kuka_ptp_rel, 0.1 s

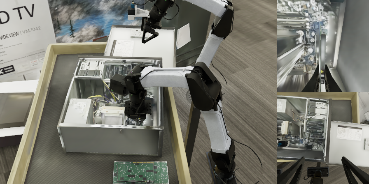R joints -13 77 98 -85 -5 -11, 271 -278 318, 46 -2 -89, -2 -100 1, 95. L joints -31 112 91 -70 7 64, 303 23 105, -8 -11 -99, -99 9 7, 13. Camera 348 843 1012, -3 -74 -68, -100 5 0

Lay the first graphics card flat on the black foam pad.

L: PTP_REL {A1 0.13, A2 -1.48, A3 4.00, A4 -1.91, A5 0.16, A6 -1.37}
L: GRIP(0.0)
